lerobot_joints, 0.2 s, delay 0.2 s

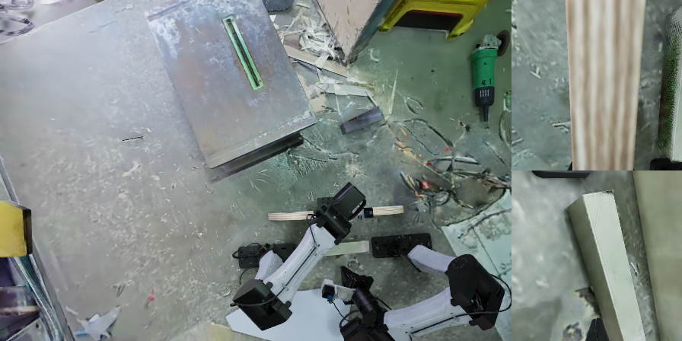R joints 128 91 54 -67 36 53, -49 -6 75, 58 21 -78, 81 -25 54, 0. L joints -49 72 55 -62 11 40, 131 29 116, -2 -26 -96, -100 1 2, 21. Camera 192 263 1072, 10 -1 -100, -7 -100 0
{"right_j1.pos": 128.0, "right_j2.pos": 91.3, "right_j3.pos": 54.1, "right_j4.pos": -66.8, "right_j5.pos": 36.1, "right_j6.pos": 53.3, "right_grip.pos": 0, "left_j1.pos": -48.8, "left_j2.pos": 72.3, "left_j3.pos": 55.2, "left_j4.pos": -61.9, "left_j5.pos": 11.1, "left_j6.pos": 40.3, "left_grip.pos": 22}

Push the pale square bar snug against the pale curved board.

{"right_j1.pos": 127.1, "right_j2.pos": 97.4, "right_j3.pos": 45.9, "right_j4.pos": -52.3, "right_j5.pos": 36.3, "right_j6.pos": 52.2, "right_grip.pos": 0, "left_j1.pos": -49.9, "left_j2.pos": 71.0, "left_j3.pos": 53.9, "left_j4.pos": -60.1, "left_j5.pos": 9.4, "left_j6.pos": 39.6, "left_grip.pos": 0}
